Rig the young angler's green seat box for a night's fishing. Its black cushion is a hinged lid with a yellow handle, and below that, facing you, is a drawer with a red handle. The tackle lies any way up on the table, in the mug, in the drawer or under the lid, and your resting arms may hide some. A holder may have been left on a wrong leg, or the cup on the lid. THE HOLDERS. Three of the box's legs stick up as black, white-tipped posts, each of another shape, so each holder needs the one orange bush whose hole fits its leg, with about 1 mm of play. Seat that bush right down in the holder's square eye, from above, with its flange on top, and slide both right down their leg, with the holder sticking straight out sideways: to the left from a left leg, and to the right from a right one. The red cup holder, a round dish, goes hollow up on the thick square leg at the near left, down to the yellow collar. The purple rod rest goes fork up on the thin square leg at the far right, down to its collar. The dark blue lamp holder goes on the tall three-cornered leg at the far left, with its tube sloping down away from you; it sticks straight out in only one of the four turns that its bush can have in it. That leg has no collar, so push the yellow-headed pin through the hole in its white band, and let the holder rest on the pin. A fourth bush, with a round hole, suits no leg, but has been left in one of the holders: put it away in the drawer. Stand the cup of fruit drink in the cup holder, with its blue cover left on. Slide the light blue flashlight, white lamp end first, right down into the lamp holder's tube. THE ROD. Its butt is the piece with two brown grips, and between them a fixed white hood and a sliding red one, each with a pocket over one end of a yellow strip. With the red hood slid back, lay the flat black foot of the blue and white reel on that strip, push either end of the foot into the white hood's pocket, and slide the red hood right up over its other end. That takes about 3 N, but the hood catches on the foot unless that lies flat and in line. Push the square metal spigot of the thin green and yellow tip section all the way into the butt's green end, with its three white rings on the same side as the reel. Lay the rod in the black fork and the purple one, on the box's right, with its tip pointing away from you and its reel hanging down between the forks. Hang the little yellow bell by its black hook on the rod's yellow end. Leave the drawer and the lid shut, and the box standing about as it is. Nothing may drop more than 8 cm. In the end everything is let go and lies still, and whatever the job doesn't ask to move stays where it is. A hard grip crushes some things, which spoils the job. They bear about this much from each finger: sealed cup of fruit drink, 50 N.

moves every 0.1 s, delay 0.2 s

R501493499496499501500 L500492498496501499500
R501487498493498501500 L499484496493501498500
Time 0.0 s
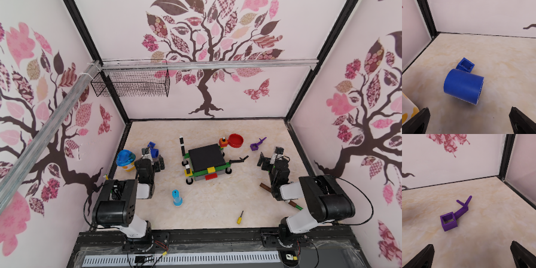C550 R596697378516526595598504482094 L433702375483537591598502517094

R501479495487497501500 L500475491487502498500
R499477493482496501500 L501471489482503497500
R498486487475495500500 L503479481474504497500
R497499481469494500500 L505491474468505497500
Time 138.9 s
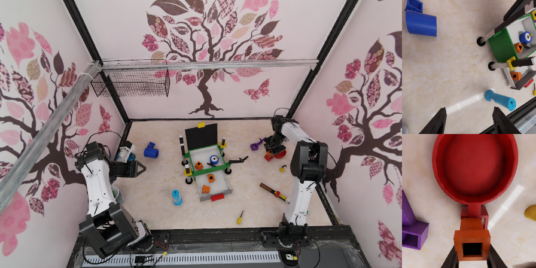C550 R601710385501600502552501415033 L434672341546579541589460478054

R501507500
R501510500
R501513500
R501515500499500501490
R501516499
R501519499
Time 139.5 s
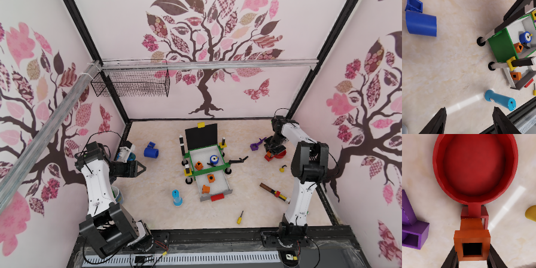C550 R601710385501600504552503415033 L434672341546579541589460478054

R501522499
R501523498
R501526499
R501529499
R500500500500500500490
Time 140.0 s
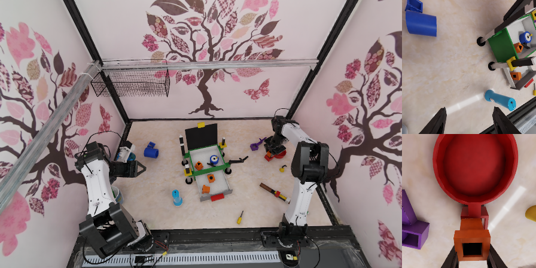C550 R601710385501600505552503415033 L434672341546579541589460478054

hold
R500500500
hold
R500498502
R501495504501500500490
R501492505
R501490505502500500490
R502492505501500500490
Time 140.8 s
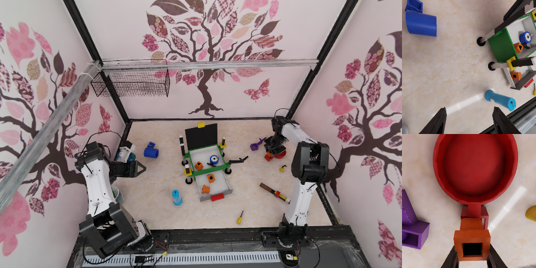C550 R601710385501600505552503415033 L434672341546579541589460478054

R503494504500500501490
R504494504
R505495504499501501490
R504495504
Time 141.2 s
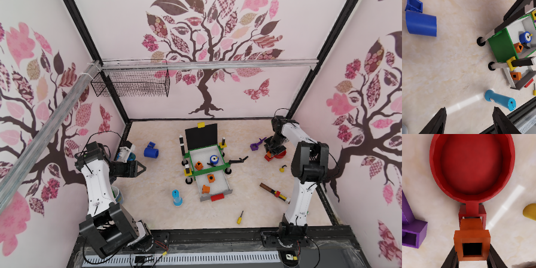C550 R601710384501600503552501415033 L434672341546579541589460478054

R503494505
R501495503
R499495501501500501490
R499496501
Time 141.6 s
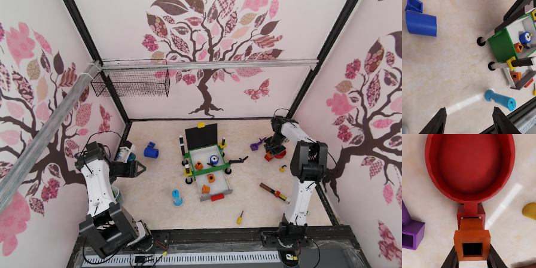C550 R601710384501600500552499415033 L434672341546579541589460478054

R501496501
R501496501
R501496501
R501496501
R501496501
R501496501
R500496501
R500496501
R501496501
R501496502
